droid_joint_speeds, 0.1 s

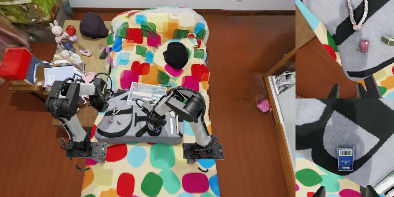R joints 54 121 52 -22 -1 20, 170 -72 71, -3 -1 -100, 56 -83 -1, 50. L joints -9 104 46 -34 0 27, 255 271 134, -3 0 -100, -58 -81 2, 22. Camera -188 -24 1132, 47 1 -88, 1 -100 -1

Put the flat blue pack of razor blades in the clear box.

[0.00, 0.01, 0.01, 0.00, 0.00, 0.00, 0.46, -0.01, 0.01, 0.01, -0.01, 0.00, -0.02, 0.78]
